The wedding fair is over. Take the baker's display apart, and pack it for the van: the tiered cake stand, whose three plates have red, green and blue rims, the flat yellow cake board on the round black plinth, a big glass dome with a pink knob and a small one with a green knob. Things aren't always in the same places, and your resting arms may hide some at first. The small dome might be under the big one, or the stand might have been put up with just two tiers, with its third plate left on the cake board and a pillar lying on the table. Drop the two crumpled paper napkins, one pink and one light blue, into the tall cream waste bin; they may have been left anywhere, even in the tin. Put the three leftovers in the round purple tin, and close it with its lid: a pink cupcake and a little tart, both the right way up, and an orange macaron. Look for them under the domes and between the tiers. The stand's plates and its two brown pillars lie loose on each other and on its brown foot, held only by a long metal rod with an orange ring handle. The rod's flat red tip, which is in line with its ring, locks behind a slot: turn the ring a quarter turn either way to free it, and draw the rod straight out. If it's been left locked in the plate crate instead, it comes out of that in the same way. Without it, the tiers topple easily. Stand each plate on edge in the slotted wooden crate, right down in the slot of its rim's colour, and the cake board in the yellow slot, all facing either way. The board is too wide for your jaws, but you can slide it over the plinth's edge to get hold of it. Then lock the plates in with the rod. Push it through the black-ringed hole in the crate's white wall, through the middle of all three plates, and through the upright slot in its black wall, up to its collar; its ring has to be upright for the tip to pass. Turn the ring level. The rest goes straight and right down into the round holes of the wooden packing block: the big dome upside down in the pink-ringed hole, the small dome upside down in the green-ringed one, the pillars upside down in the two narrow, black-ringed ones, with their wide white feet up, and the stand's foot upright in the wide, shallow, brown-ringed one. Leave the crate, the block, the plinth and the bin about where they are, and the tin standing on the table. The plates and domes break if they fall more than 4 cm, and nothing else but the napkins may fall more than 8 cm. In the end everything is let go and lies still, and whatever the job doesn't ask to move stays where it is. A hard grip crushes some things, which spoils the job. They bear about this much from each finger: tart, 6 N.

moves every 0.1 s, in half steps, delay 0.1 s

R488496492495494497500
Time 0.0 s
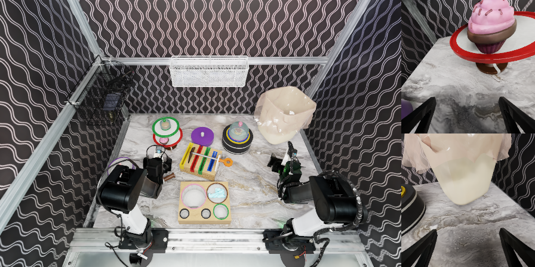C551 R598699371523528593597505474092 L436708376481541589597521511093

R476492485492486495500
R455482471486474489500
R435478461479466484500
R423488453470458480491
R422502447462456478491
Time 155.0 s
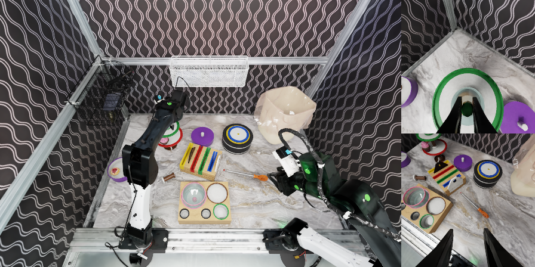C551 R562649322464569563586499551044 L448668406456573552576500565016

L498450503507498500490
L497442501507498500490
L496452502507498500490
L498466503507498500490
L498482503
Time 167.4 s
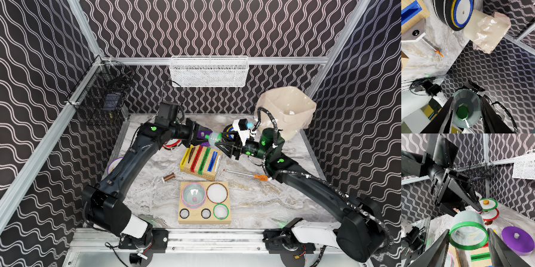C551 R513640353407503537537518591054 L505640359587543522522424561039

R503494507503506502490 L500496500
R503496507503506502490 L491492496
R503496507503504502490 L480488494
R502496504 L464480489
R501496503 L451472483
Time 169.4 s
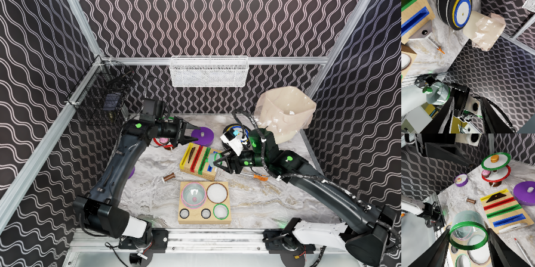C551 R512651334420555525549534580054 L494633356588542522522424561039

R518568428470494440490 L501504503
R523566427474492438490 L501502503
R526562426476492437490 L501502503
R532560428479492437490 L501502503
R537558428479492437490 L501502503
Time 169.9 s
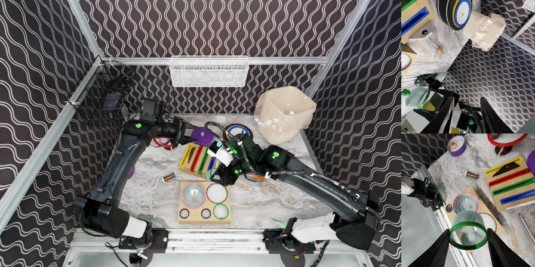C551 R510659322442580513553526580054 L494633356588542522522424561039

R542556432482492436490
R546554432483492434490
R549552434486490434490
R554552435488490433490
R557554441491490437490
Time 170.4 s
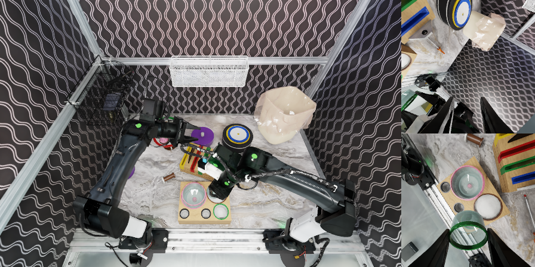C551 R511667312470595505553513584054 L494633356588542522522424561039

R558554447493490441490
R554552461494492451490
R548548469494496461490
R543534478495498471490
R544538480493500474490
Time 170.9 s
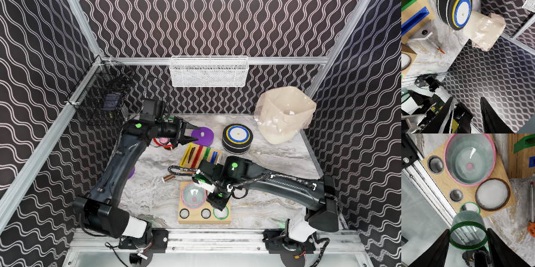C551 R513674307489599504550502587054 L494633356588543522522424561039

R540542483494500477490
R537544483492500478490
R532538483493500481490
R530534483494500484490
R530532483494500484490
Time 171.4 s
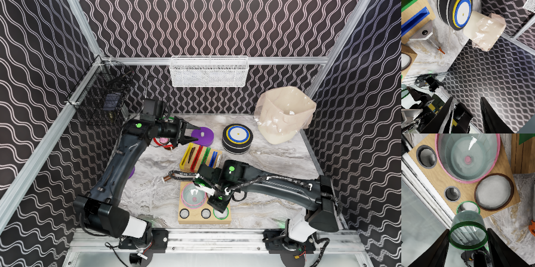C551 R514679306492600504550501587054 L494634356588543522522424561039

R530532483494500484490
R530530483494500484490
R531524482494500484490
R532520483492500483490
R532516483492498483490
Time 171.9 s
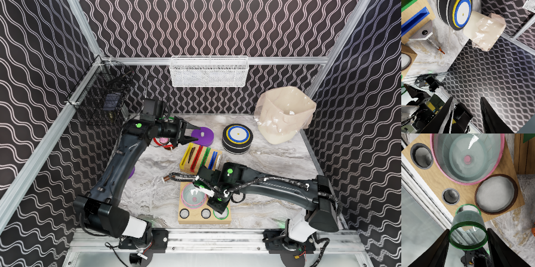C551 R514682307492600504550500587054 L494634356588543522522424561039

R534514481492498483490
R534514481492498483490
R535514482492500483490
R534514481492500483490
R530510483493500486490
R520506487495500490490
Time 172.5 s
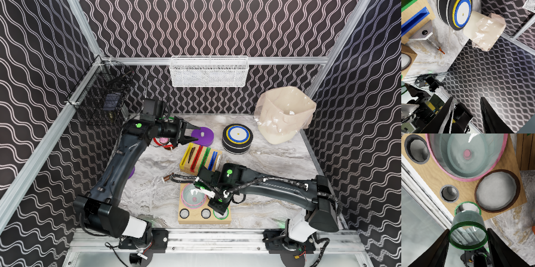C551 R516683305496600503550499587054 L494634356588543522522424561039

R513504491497500493490
R506502494
hold
hold
hold
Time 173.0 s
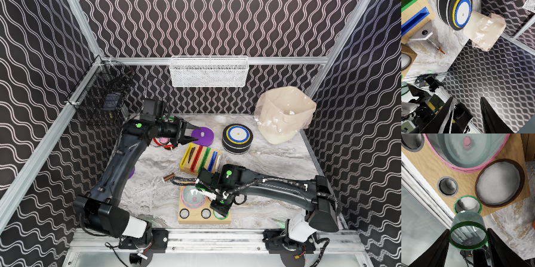C551 R518684304500600501550499587054 L494634356588543522522424561039

hold
R497508501499500497490
R497514501499500494490
R497520501
R496518502
R496518502
R491520503
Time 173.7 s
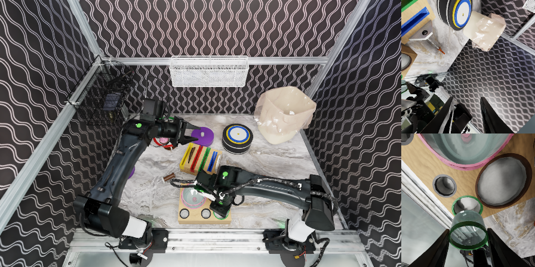C551 R518687304504600500550498587054 L494634356588543522522424561039

R491526503
R488528504
R488528504
R487524506
R487520506
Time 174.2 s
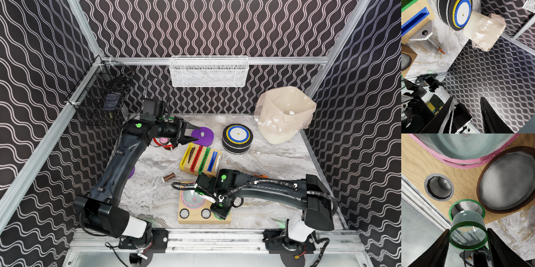C551 R519693304505600500550498587054 L494634356588543522522424561039

R488518504
R491518503
R494522501
R499520502
R499514502
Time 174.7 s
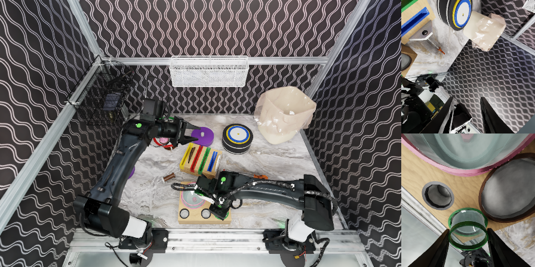C551 R517696304502600501550498587054 L494634356588543522522424561039

R499506502
hold
hold
R502502501499500497514 L494506513506498509500
R503502499499500497513 L490510527514496516500
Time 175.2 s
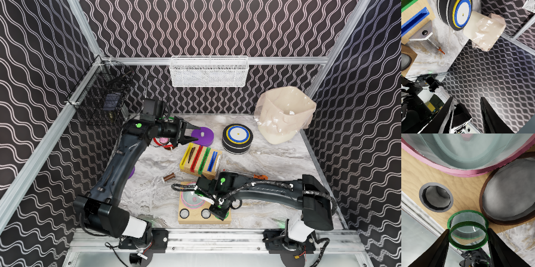C551 R517697304502600501550498587054 L494634357588543522522424561039

R503490499499500497512 L479518544522494529500
R500474500 L469530549523492538500
R498450499 L459536552526492545508
R493428503 L453542551525492550508
R491438503503500507500 L444544550523494553507
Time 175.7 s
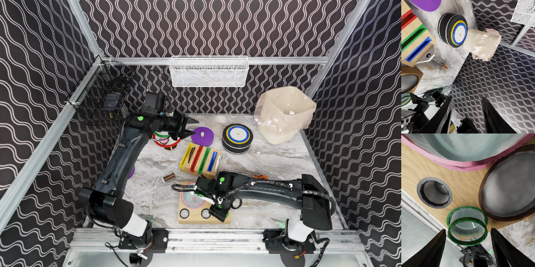C551 R518694304504600500550498587066 L491636367577554534535420548046

R497458501 L440544549524494556500
R503476499 L436546547520496558505
R498478499 L434546543519498560500
R494478501501500506500 L431544541516502560500
R494478501503500507500 L427544539514502559500
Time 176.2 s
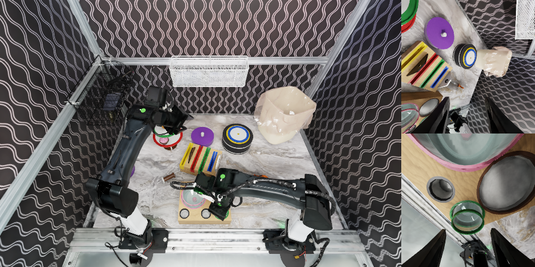C551 R518691304505600500550498587066 L482642378557569545558428537052

R493478503503500507500 L423544534513504561506
R492482502503500507500 L423544531510506561506
R493486503501500506500 L421542530507508564506
R496492502 L420540532505508563500
L418544528502508563500
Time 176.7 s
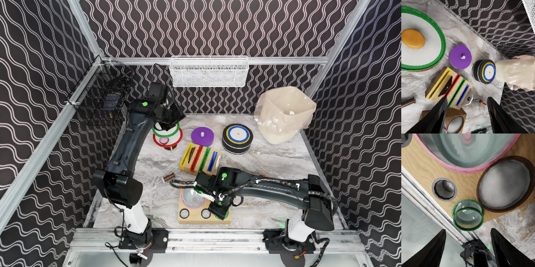C551 R517688304502600501550498587066 L471648387533579551580448528060

L415546524499510564500
L415546524497510564500
L417544525496510562500
L434534514495508549500
L443534511495508542500
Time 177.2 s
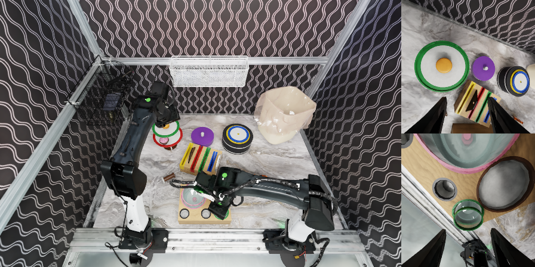C551 R517688304502600501550498587066 L459656393509586551595477522060

L449530510494506534500
L452530512494504532500
L460528510494502525500
L467526510494502520500
L473522509497500515500
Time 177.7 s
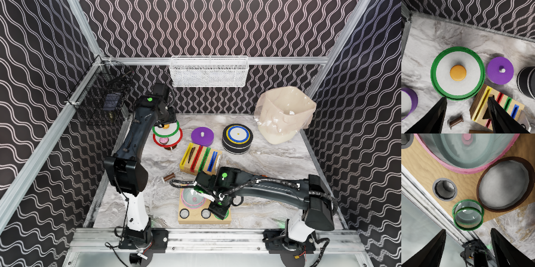C551 R517688304502600501550498587066 L453660395499587549598491519060

L475520510499500513500
L476522511500500512500
L477530509495500511500
L476536508495498511500
L478534505493498510500
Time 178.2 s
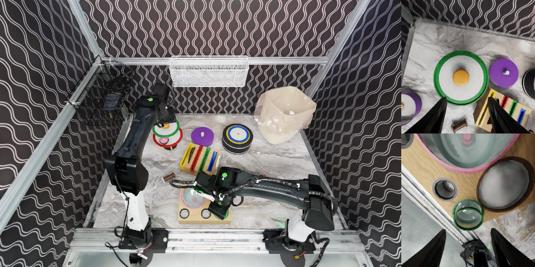C551 R517688304502600501550498587066 L452661398496586551598494517060

L480528501495498508500
L481522500495498508500
L482522498496498507500
L483522496493498507500
L483522496493498507500
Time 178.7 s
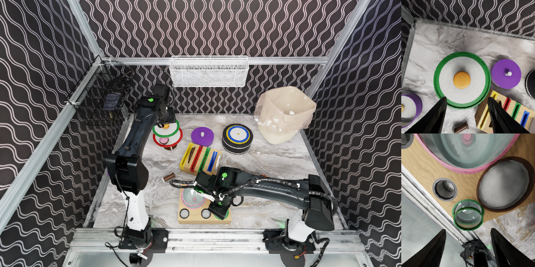C551 R517688304502600501550498587066 L451662398495586550598495517060

L486516496494498506500
L490512493495498504500
L494510494
L498506496
L499502497
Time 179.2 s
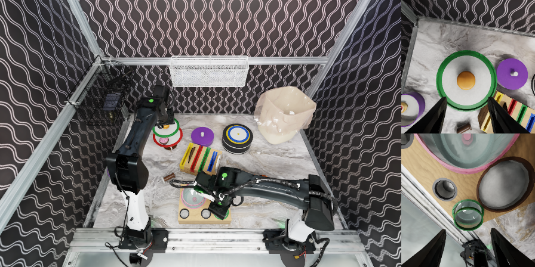C551 R517688304502600501550498587066 L449664398493587549598498518060

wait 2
L499508502
L498516506
L495532516
L494542525
L497534527
L499526531507502497500
